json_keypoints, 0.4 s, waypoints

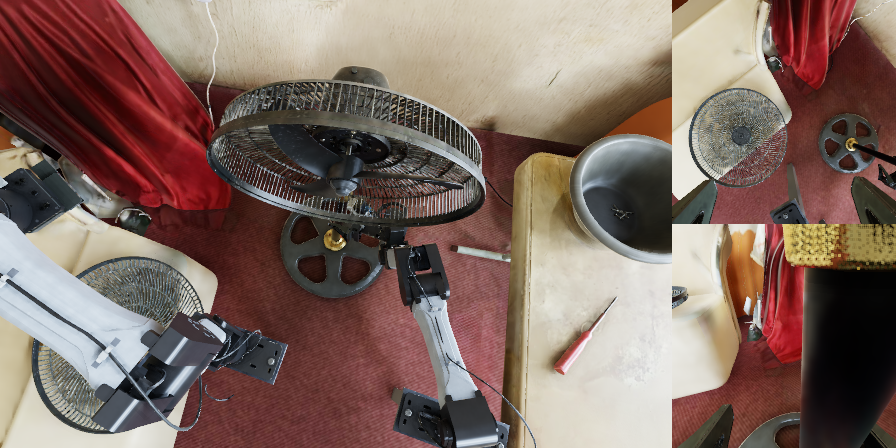R 432 147 -225, 10 99 -9, 99 -10 -5, 79. L 98 490 311, 24 44 -87, 87 -49 0, 92. Camera 52 23 799, 32 11 -94, 32 -95 0
{"right": {"points": [420.3, 28.0, -214.3, 383.1, 152.0, -222.1, 481.0, 141.9, -227.3]}, "left": {"points": [68.3, 437.7, 414.8, 146.3, 462.3, 310.5, 48.8, 517.8, 311.0]}}

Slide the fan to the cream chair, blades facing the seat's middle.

{"right": {"points": [439.0, 27.4, -197.5, 396.7, 150.1, -203.6, 496.1, 143.9, -205.3]}, "left": {"points": [68.4, 437.8, 414.7, 146.3, 462.3, 310.4, 48.8, 517.8, 311.0]}}
